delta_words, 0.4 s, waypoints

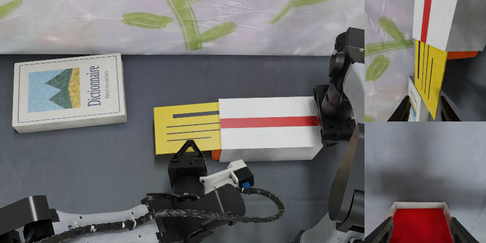R 299 881 359, 8 100 -1, 4 -1 -100, 75. L 17 844 287, 6 46 89, 13 88 -46, 39. Camera 954, 0 92 39, 100 0 0

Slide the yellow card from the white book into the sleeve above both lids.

R right 0 open 1 L left 42 up 3 near 5 tipnear 21 cw 5 tipright 2 open 4
